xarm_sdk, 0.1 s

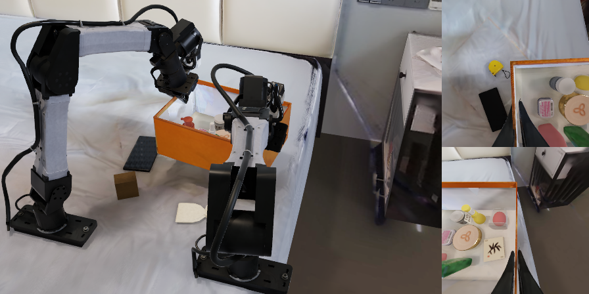R 267 -223 177, 77 -11 -63, -16 -99 -2, 4. L 397 43 163, 44 -5 -90, -17 -99 -2, 4. Camera -589 -366 787, 77 24 -60, 29 -96 -1
right.set_servo_cartesian([267.1, -222.7, 177.1, -177.9, -51.0, -11.0])
right.set_gripper_position(34)
left.set_servo_cartesian([397.0, 43.0, 162.9, -178.5, -26.0, -10.2])
left.set_gripper_position(34)

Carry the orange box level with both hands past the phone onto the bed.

right.set_servo_cartesian([290.1, -196.8, 190.1, -179.5, -50.8, -3.2])
right.set_gripper_position(0)
left.set_servo_cartesian([387.2, 83.1, 158.3, -178.8, -25.2, -2.7])
left.set_gripper_position(0)
